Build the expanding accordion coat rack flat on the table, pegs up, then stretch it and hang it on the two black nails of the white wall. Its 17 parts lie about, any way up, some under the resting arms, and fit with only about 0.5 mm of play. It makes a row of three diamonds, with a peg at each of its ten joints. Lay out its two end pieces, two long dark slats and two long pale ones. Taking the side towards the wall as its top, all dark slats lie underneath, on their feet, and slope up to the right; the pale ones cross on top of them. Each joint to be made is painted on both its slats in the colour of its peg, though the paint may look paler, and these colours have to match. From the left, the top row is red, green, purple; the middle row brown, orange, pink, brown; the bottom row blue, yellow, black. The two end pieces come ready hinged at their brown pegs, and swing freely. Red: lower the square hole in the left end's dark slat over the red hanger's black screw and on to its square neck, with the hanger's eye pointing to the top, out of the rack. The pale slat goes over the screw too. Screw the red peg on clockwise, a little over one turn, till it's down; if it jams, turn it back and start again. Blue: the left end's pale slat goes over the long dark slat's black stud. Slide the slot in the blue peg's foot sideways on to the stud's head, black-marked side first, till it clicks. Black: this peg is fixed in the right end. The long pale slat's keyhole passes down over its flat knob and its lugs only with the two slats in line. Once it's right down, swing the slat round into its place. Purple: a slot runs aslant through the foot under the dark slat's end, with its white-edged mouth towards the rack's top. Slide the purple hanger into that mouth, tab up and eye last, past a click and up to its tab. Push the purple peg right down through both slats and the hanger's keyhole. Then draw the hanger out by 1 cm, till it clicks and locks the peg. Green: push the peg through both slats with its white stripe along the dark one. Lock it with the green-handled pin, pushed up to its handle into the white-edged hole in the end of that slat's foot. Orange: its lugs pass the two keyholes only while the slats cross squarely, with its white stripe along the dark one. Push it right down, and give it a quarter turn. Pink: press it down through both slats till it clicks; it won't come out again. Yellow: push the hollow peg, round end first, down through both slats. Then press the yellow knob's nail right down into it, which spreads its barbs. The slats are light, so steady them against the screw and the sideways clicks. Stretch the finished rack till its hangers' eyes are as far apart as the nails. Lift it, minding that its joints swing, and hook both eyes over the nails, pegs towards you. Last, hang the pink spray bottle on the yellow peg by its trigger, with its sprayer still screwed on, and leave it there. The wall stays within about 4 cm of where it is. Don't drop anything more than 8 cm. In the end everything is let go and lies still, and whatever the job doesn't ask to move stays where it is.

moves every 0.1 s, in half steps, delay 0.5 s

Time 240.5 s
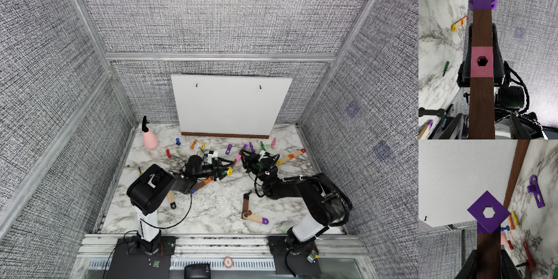C551 R546689380447516583499598480025 L532680354598501522497401517052

hold
hold
hold
L500502498500502500460
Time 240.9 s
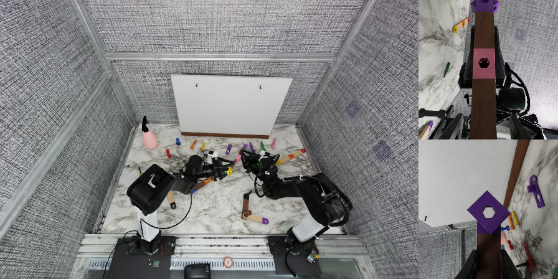C551 R546689380447516583499598480025 L533681355597502523497402518052

L500500500500500500460
L500500498500500500468
L500500500500500500476
L500500500500500500476
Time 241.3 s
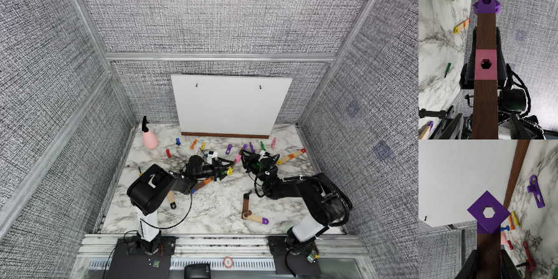C551 R546689380447516583499598480025 L533681355597502523498402518052

L500500498500500500476
hold
hold
hold
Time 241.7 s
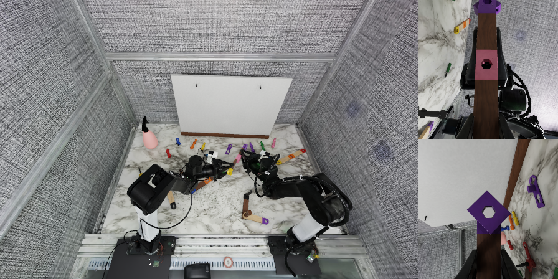C551 R546689380447516583499598480026 L533681355597502523498402518026

hold
R500500500500500500525
R500500500500500500525
R500500500500500500522
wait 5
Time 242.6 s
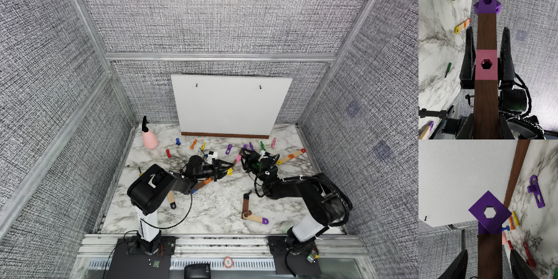C551 R545688380447516583499598480049 L533681355597502523498402519026

L500496502
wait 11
R513498478
R524494457
R542486448496502493500 L497508495513498509490
R552486454490504486500 L495520489523496519490
R562494490482504471500 L492530485532494527490
R566516516474506461500 L490532478535494530490
R548540525470502462500 L489524482527496526490
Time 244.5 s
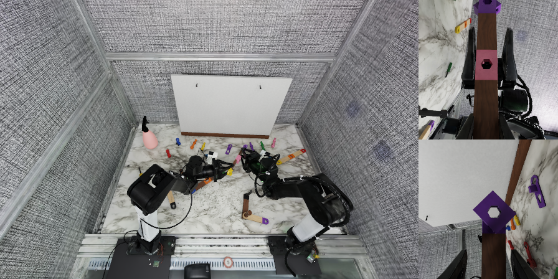C551 R546687379447515584498598481049 L533682355597503523498402519026

R543542530467500461500 L488526485527496526490
R547542531466498457500 L487530483530496529490
R540532527472498464500 L487530483523498525490
R539534538472498462500 L489530480526500528490
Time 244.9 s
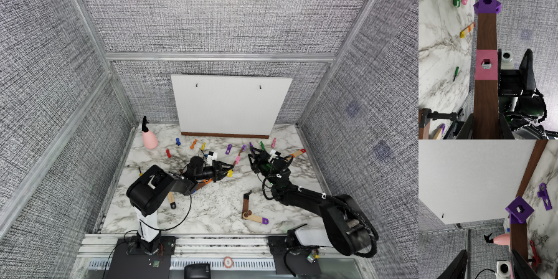C551 R557676376453516587504599484049 L532685354596509526507400507026

R534552545466496457500 L487530483529500532490
R528554536468496465500 L487526483523500527490
R509552543472496462500 L487528481526502528490
R488558549471494458500 L485534481527502532490
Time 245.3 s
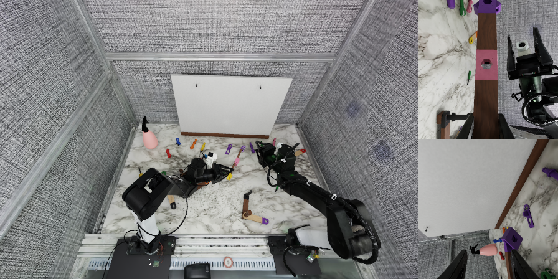C551 R567674383460530587519595476049 L531688352594516529519402493026

R466562560469496450500 L484538477530504538490
R450564556468496448500 L484536477533506541490
R444570541467496444500 L482536478534508543490
R449576534467498444500 L480540478534510543490
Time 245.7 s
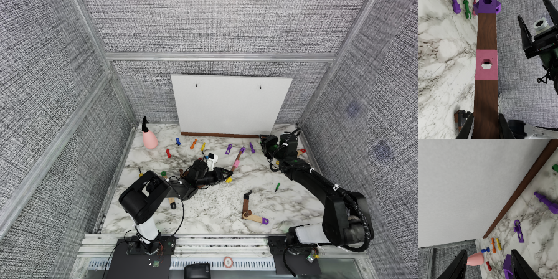C551 R571674390465543583535588468049 L531691350592524531531407481026

R453584526467500442500 L480542478532512543490
R456590522466498441500 L480542478532512543490
R458596515466496441500 L480538480532514543490
R461600508466496441500 L480534480532516543490
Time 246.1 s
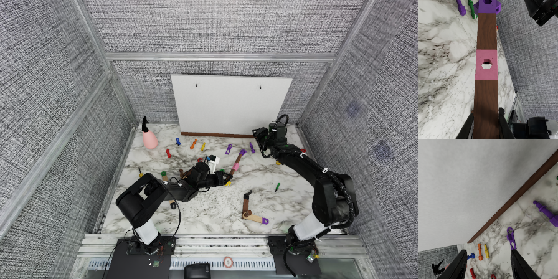C551 R563677402472557577553576463049 L530696348588534533545418466026

R465604499466494441500 L481530482532516543490
R465606492466494441500 L483528484532518543490
R470610487466492441500 L486524485531518542490
R473610484466492441500 L487520489531520540490
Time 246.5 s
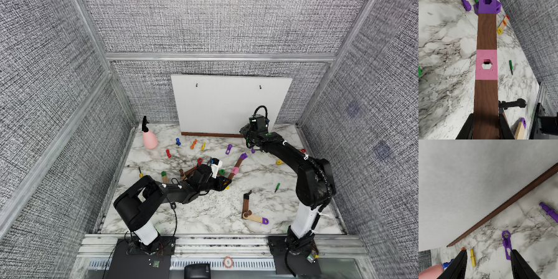C551 R554681408483568572569560459049 L528700346583544534556432452026

R491590480471494452500 L488510495522514529490
R496584476474494455500 L488508495520514528490
R500576475475494457500 L490508494519514526490
R494572483477494458500 L492508492519514524490
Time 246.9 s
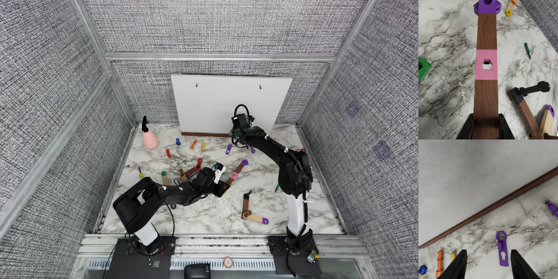C551 R543691412498578563584535458049 L526707343575557534563455437026

R497568480478496464500 L494504493513510519490
R508562473480498472500 L492508494514512523490
R518550473484500477500 L492512494518516529490
R517540479487502483500 L492512494514514523490
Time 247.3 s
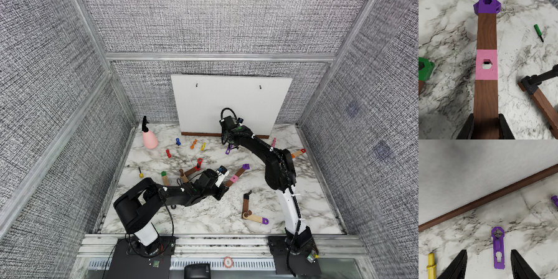C551 R539698413509582557590517460049 L525709342569564535563472428026

R516540481490502484500 L492518494509510520490
R514538484490502486500 L491522496506506515490
R511536485491502488500 L493526496503506514490
R507532488491500490500 L493530496503506514490
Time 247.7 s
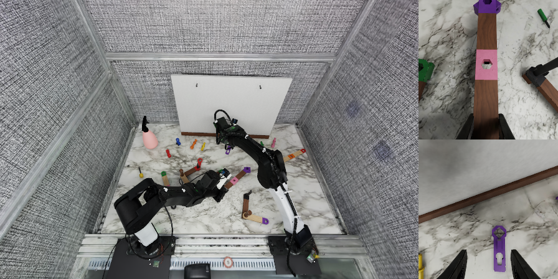C551 R536702412515583553592507462049 L525710341564568536560484422026

R502520491495500495500 L495530495503506514490
R499504496 L497526495502504510490
R498494500 L497518497502504508490
R499494502 L497512497
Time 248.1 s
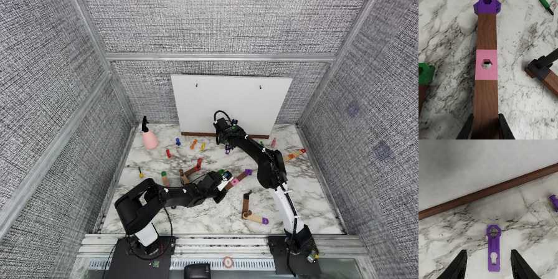C551 R538704411519584551592503461049 L524712341561570536557492418026

R499494502 L498508499
R499494502 L497508497
R499494502 L497508497
R499494502 L497508497
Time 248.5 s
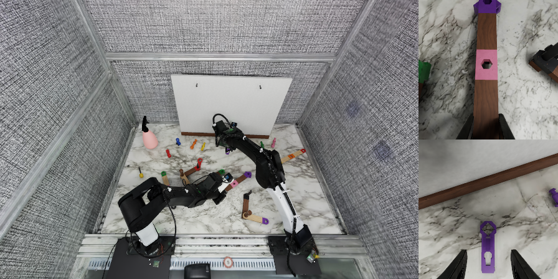C551 R539707410522585549592498462049 L524715340559572536555497417026

R499494502 L499508496
R498494500 L499508496
R500494500 L500506498
R500496500
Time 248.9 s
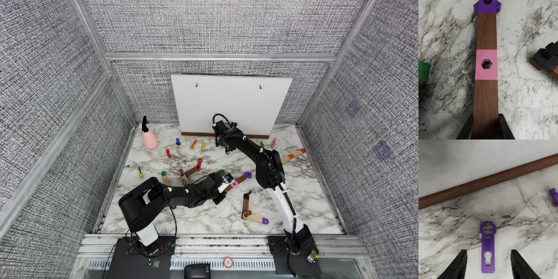C551 R539707410522585549592498462049 L523715341558573536555498416026

R500494500
R498492500
R498492500
R498492500 L498506500498498500490
R498492500 L498512500
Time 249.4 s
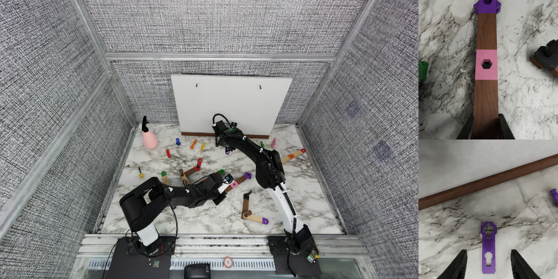C551 R539707410522585549592499462049 L523716340558573536555498416026

R500492500 L498516500498496500490
R498492500 L499516502
R498492500 L500514502
R500492500 L500508500
R500492500 L498506499
R500494500 L495508497
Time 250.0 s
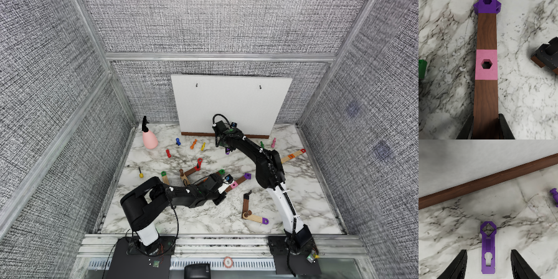C551 R539707410522585549592499462049 L523717340557574536555498416026

L495508495
L495508495
L495508495
R500504500 L495508495
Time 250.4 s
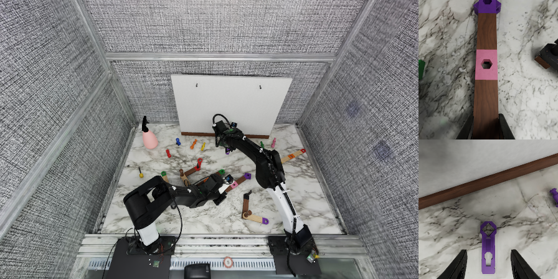C551 R539707410521584549592499462049 L524718341557573536555498417026

R500504500 L495508495
R500504500 L495508495
L495508495
L495508495
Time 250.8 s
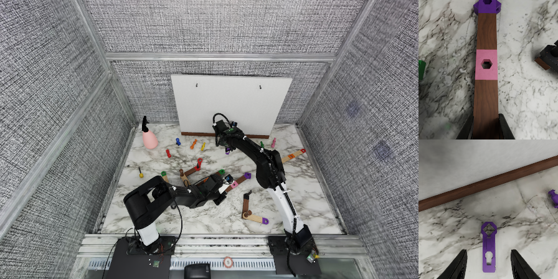C551 R539706410521584550592499462049 L524718341558573537556498417026

L495508495
L495508495
R503522505498500500476 L495506495
R504538509498502500476 L495506495
R507548511498502499487 L495508495
R504558509 L495506495
R506564509 L495506495
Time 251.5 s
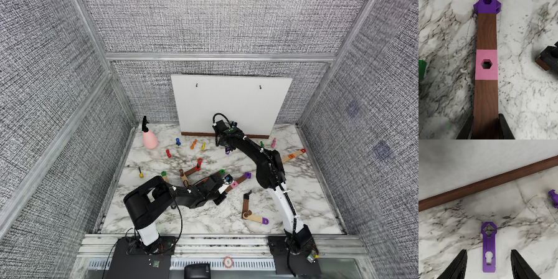C551 R539706410521584550592499462049 L524718341558572537556497417026

R508570506495500497500 L495506495
R510574506493500496500 L495506495
R511568503493500496500 L495506495
R510560508495500495500 L497506495
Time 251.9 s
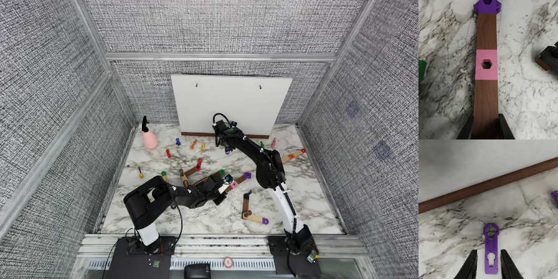C551 R538706411520584551592501462026 L524718341558572537556497417026

R510560508495500495500 L495506495
R512564507493500496500 L495506495
R514564505492500494500 L497506497
R513560503492500494500 L497504497
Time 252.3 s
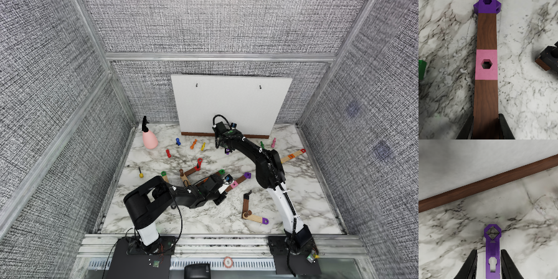C551 R538710412520584551592502462026 L524718341558572537556497417026

R512554499492500494500 L497504497
R510550498492500494500 L497504497
R512550497492500494500 L497504497
R512550497492500494500 L497504497
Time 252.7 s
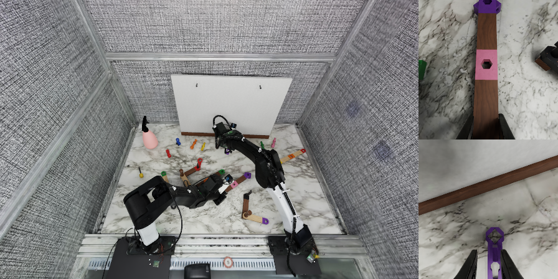C551 R537711413519583552592503461026 L524718341558572537556497417026

R512544497492500494500 L497504497
R510530498495500495500 L497504497
R504510501 L497504497
L497504497
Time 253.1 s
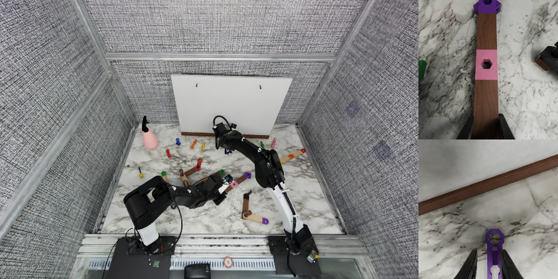C551 R538713413519583552592503461026 L524718341558572537556497417026

R499494502 L498504499
R499494502 L498504499
R499494502 L498504499
R499494502 L498504499
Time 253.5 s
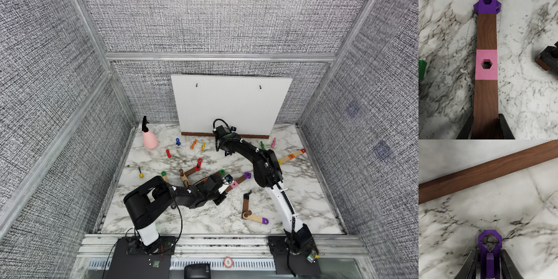C551 R539719413522585549592499461026 L524718341558572537556498417026

R499494502 L498504499
R499494502 L498504499
R499494502 L498504499
R499494502 L498504499
R499494502 L498504499
R499494502 L498504499
R500494502 L498504499
R500496500 L498504499
L498504499
L498504499
L498504499
L498504499
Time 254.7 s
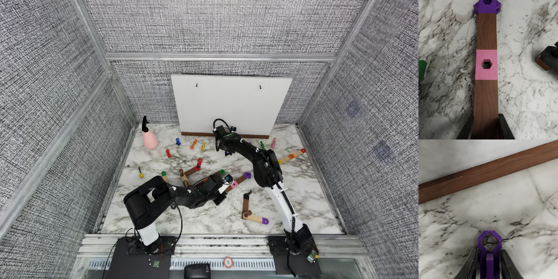C551 R539719413521584549592499461026 L524718341558572538556498417026

L498504499
L498504499
L498504499
L498504499
L498504499
L498504499
L498504499
L498504499
R500498500500500500495 L498504499
R500498500500500500495 L498504499
R502498500500500502495 L498504499
R500498500500500500495 L498504499
R502498500500500500495 L498504499
R500498500500500502495 L498504499
R500498500500500500495 L498504499
R500498500500500500495 L498504499
